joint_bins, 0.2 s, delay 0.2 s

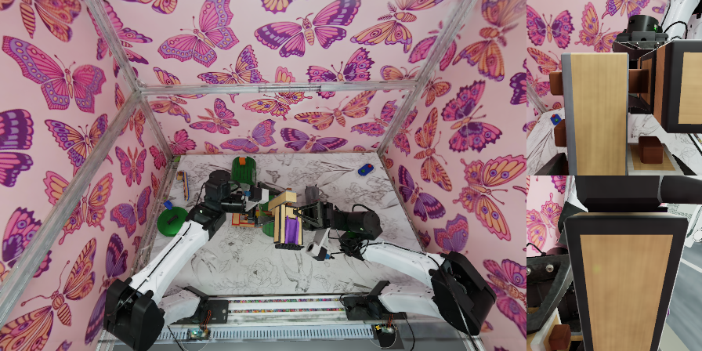R joints 38 73 33 76 -49 -79, 178 -10 365, -4 92 39, -28 -38 88, 31. L joints -25 71 57 -1 66 30, 225 28 327, -4 -99 -10, -96 7 -27, 74. Camera -105 73 888, 62 0 -78, -2 -100 -1

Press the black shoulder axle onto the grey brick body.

128 128 128 127 128 128 0 128 128 128 128 128 128 89
